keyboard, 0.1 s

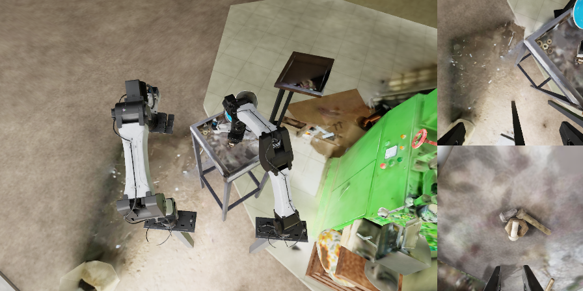R 88 927 558, 1 100 -2, 29 2 96, 22. L -213 687 478, 5 88 46, 100 -1 -9, 95. Camera 988, 1 87 50, 100 -1 0

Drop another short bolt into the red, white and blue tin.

R> a2 f1 w1 x1
